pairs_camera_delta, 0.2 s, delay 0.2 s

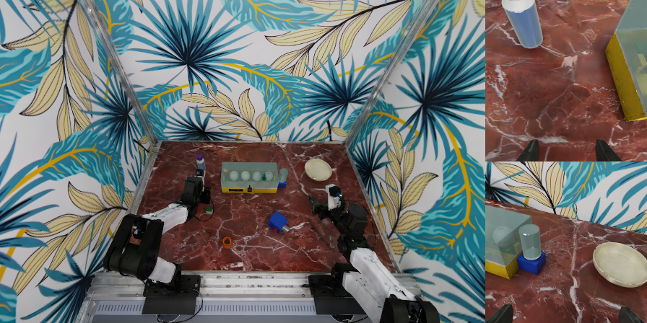R 318 137 834, -27 -58 77, 96 -26 14, 83. L -181 130 940, 9 -17 98, 99 9 -7, 45. Camera 889, 1 -62 -78

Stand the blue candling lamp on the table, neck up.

R: position x=-45 y=+44 z=-7 rotation rx=-7.8 ry=-5.7 rz=-11.9 grip=-1 | L: position x=+19 y=+31 z=-26 rotation rx=-13.8 ry=-0.9 rz=-0.9 grip=-1
